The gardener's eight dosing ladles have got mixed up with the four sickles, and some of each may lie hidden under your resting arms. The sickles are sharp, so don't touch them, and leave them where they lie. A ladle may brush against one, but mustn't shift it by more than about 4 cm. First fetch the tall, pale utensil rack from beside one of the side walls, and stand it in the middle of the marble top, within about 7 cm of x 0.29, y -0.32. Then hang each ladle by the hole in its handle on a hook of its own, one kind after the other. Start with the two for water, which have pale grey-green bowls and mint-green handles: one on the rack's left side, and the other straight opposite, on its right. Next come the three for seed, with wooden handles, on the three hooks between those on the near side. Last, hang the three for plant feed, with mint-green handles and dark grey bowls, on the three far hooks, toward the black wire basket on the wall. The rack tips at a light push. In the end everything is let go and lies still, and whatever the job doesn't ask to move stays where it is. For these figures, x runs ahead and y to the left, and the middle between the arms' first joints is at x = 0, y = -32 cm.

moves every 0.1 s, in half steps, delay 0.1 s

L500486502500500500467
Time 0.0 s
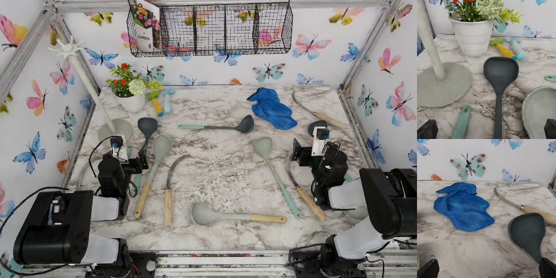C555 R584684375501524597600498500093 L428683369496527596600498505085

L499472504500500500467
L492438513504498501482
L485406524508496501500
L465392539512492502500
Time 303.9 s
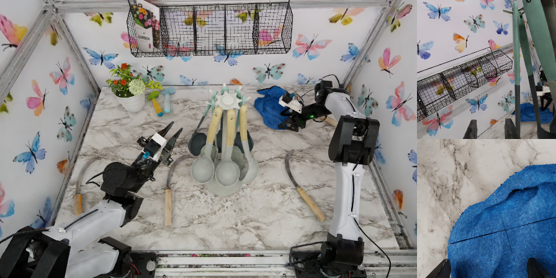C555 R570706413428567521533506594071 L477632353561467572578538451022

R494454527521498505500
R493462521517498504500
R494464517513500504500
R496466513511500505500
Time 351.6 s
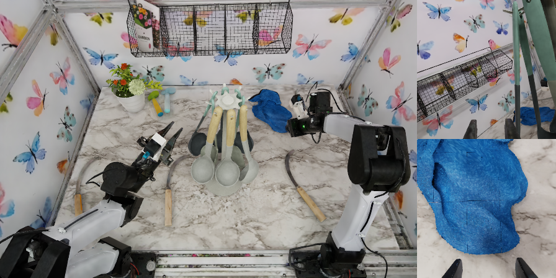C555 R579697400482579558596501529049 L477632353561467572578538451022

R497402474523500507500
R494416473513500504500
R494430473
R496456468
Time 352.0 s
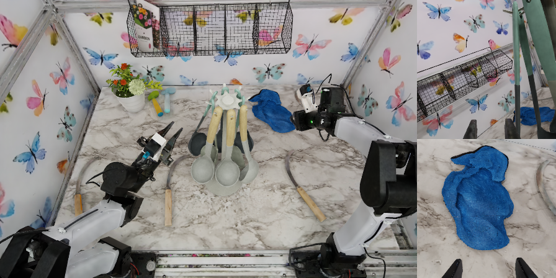C555 R579678398479570568596500529049 L477632353561467572578538451022

R496470472492500501500
R497482480492500501500
R498490486494500501500
R501498490
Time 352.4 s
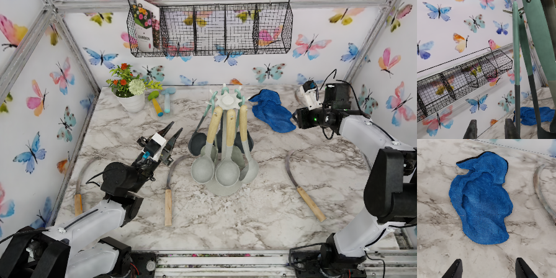C555 R578675396479571567596501529049 L477632353561467572578538451022

R501500490
R501498492
R499498492
R499496494
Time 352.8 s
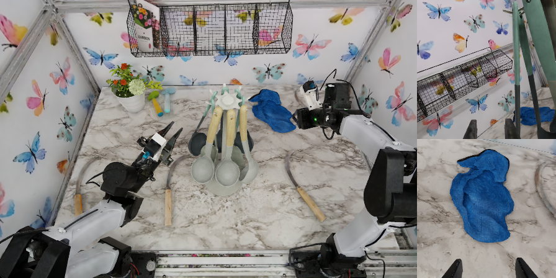C555 R578676395479572566596502529049 L477632353561467572578538451022

R499496496
hold
hold
hold
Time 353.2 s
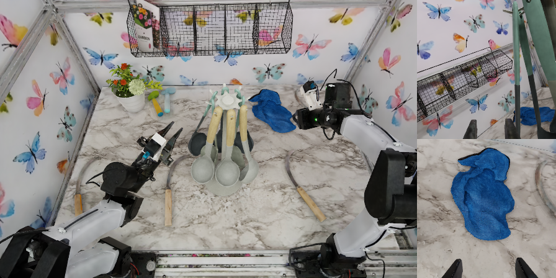C555 R578675395479572566596502529049 L477632353561467572578538451022

hold
R499514506495504497500
R495530511489508495500
R492556517481512494500
R484586518473514494500
R485618512465518493500
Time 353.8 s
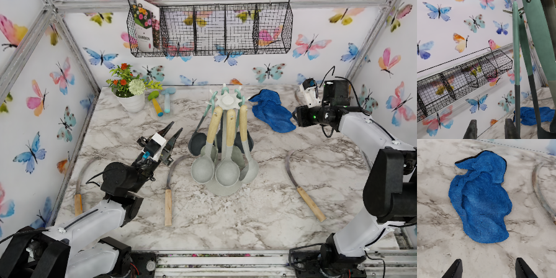C555 R577677398482574565597501525049 L477632353561467572578538451022

R489628506460520491500
R496600503471516492500
R500594502475514491500
R502598500479514493500
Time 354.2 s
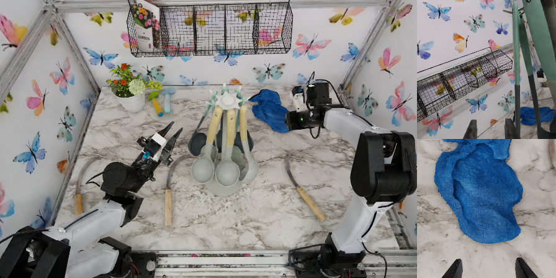C555 R575690399488583554598503518049 L477632353561467572578538451022

R500588500481510494500
R497590496485506494500
R498582498491504495500
R496574501495502497500
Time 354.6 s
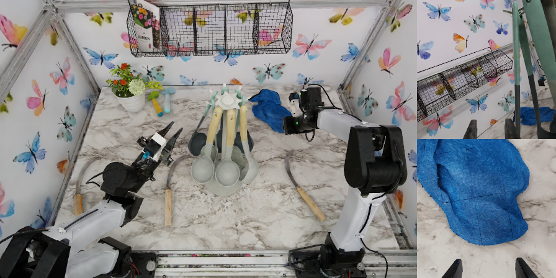C555 R575700400491586550599502514049 L477632353561467572578538451022

R497576496495502497500
R496574488494500497500
R496566486492500497500
R495556495492500497500
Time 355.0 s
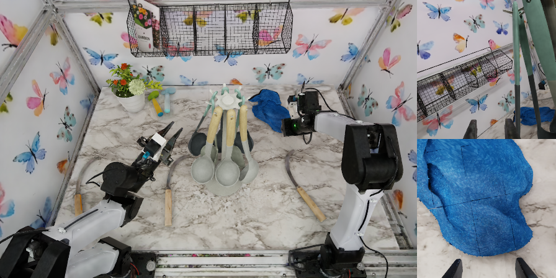C555 R575704400491586551599502513049 L477632353561467572578538451022

R496550499491500495500
R493548509491500495500
R493538519494500497500
R497534523494496497500
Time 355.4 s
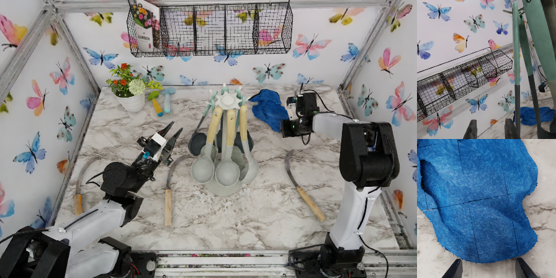C555 R575705404492586551599502513049 L477632353561467572578538451022

R500536516492492497500
R503540508489490495500
R506544501489488495500
R506544499490486497500
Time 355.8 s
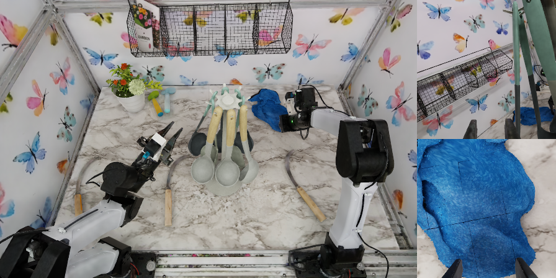C555 R575705407491585552599501516049 L477632353561467572578538451022

R506542497490486497500
R506542499490488497500
R504542497490488497500
R501542494490490497500
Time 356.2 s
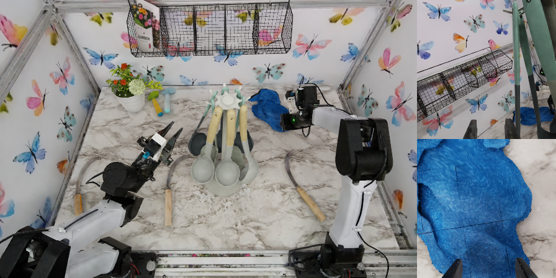C555 R576704409490585551598500519049 L477632353561467572578538451022

R499544490488490500500
R498544486488492500500
R498544488490494499500
R498544486490496499500
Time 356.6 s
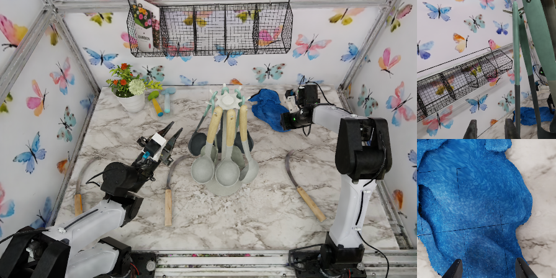C555 R576705409489586551598500521049 L477632353561467572578538451022

R498544486490496499500
R498538488492496499500
R499526490494498499500
R501518492
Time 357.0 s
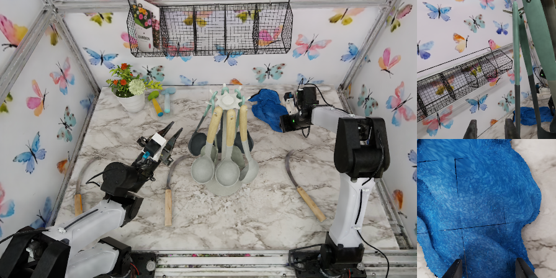C555 R576708409488586549597501522049 L477632353561467572578538451022

R501518492
R501516492
R501514492
R501512492
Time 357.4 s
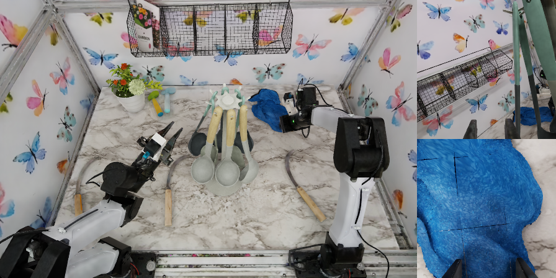C555 R576709409488587549597501523049 L477632353561467572578538451022

R501512492
R501512492
R501512492
R501510492
R501510492
R501510492
R501508496
R502508500
R503508506
R504506512
R506506511
R505508509
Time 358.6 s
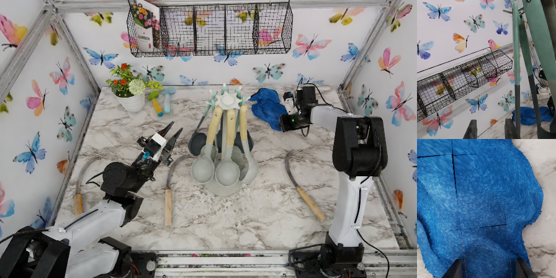C555 R576709411488587548597501523049 L477632353561467572578538451022

R506508503496500499515
R506508499496500499515
R506508497496500499509
R505510495
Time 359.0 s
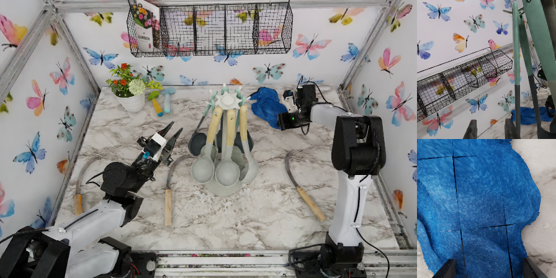C555 R576708412487586549597502524062 L477632353561467572578538451022

R505506495
R505506495
R506500497
R506492497
R506480499
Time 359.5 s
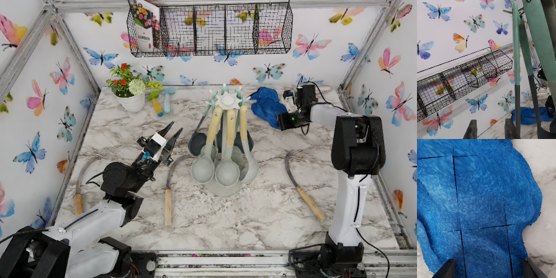C555 R576708412487587548597502524062 L477632353561467572578538451022

R506470501
R509456505
R508444511
R509432519
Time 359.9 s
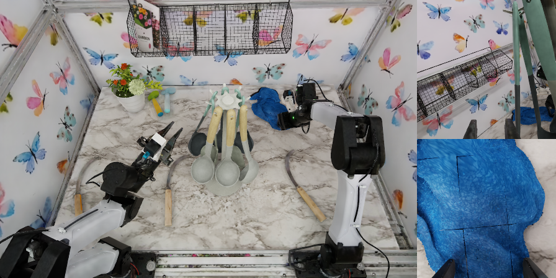C555 R576707411487589543597503524062 L477632353561467572578538451022

R510420529508502499500
R511412533512502498500
R510408531512502498500
R507410521518500500500
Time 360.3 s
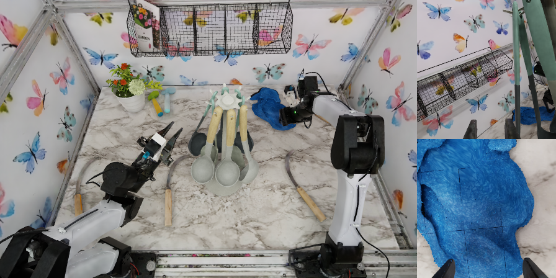C555 R577701413487590542597503523062 L477632353561467572578538451022

R506412513525498503500
R505402495535496505500
R504374485550494509500
R501340478562492512500
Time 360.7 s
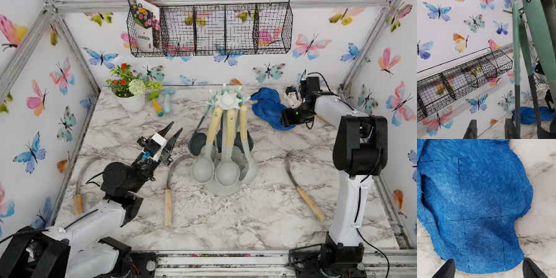C555 R578701405485589543597504524062 L477632353561467572578538451022

R499342506560494510500
R496344501562492510500
R496370501551494507500
R496392484539494505500
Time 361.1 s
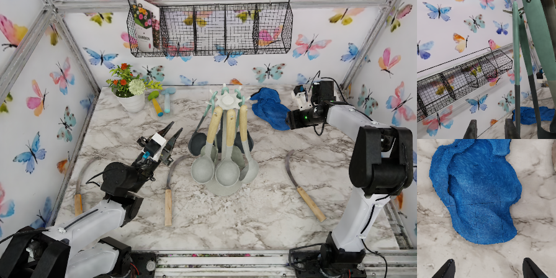C555 R578691399481582555596504527062 L477632353561467572578538451022

R498392498535496503500
R497398505533498502500
R497408505529498502500
R499414504527498502500
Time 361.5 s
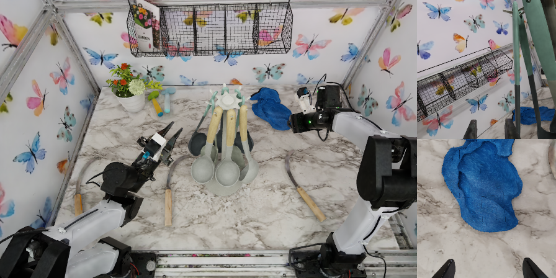C555 R578686396480579558596504528062 L477632353561467572578538451022

R499416504525498503500
R498418502524500501500
R500418500524500501500
R500420498522500501500
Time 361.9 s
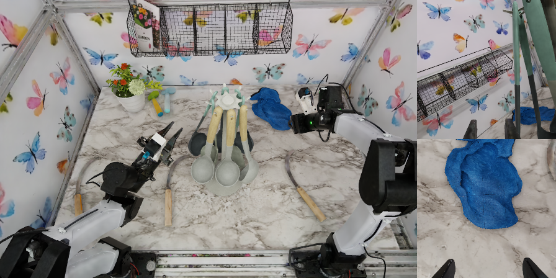C555 R578685394480578559596504528062 L477632353561467572578538451022

R501422504522500501500
R499426508522500501500
R499430510522500501500
R499432510522500501500
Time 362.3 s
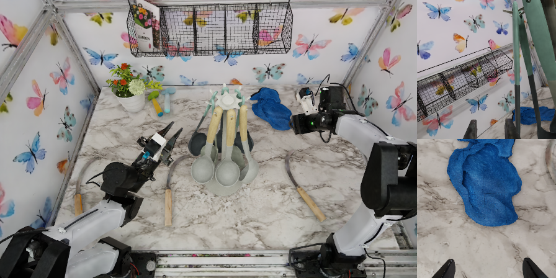C555 R578684393480578559596504528062 L477632353561467572578538451022

R500430512522500501500
R500426514522500501500
R500432514522500501500
R500448514518500502500
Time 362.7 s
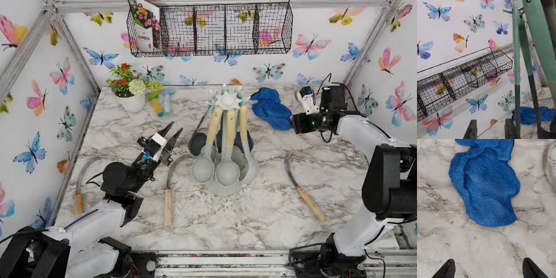C555 R578678394480574564596502528062 L477632353561467572578538451022

R500470512510500501500
R499490506
hold
hold
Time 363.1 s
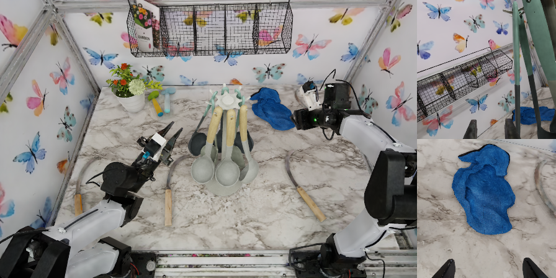C555 R578675395480572566596501528062 L477632353561467572578538451022

hold
hold
hold
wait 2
R500506500
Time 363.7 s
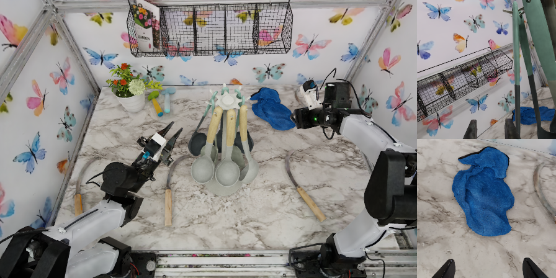C555 R578674395480572567596501528063 L477632353561467572578538451022

R500506498
R500506498
R502506498
R502506500
R500504500
R500504500
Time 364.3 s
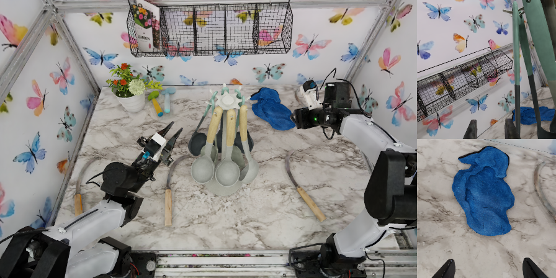C555 R578675395480572566596501528063 L477632353561467572578538451022

R500504500
R500504500
hold
hold
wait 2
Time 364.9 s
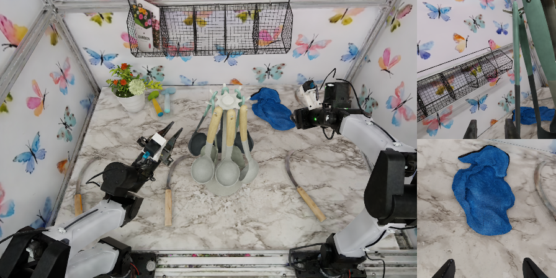C555 R578675395480572566596501528063 L477632353561467572578538451022

hold
hold
hold
hold
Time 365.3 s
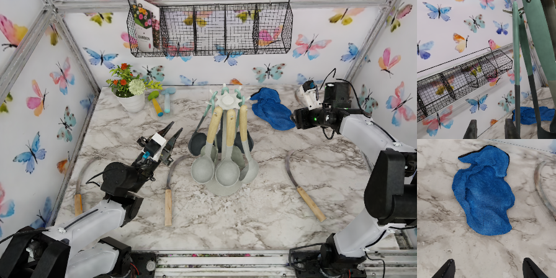C555 R578675395480572566596501528063 L477632353561467572578538451022

hold
hold
hold
hold
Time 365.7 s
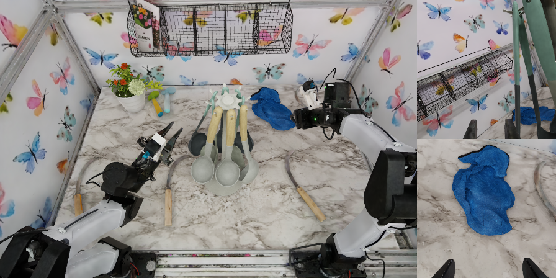C555 R578675395480572566596501528063 L477632353561467572578538451022

done
